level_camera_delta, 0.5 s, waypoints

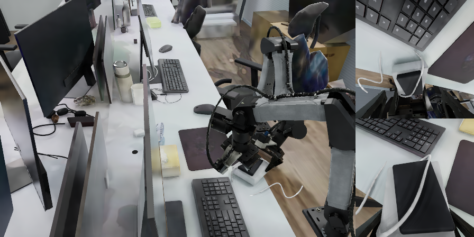R 306 763 805, -62 64 -45, -61 -4 79, 87. L 213 686 732, 12 96 25, -64 -12 76, 81. Camera 801, 0 57 82, 100 0 0

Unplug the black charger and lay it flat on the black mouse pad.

R495504488488507505459 L529524517495492487499
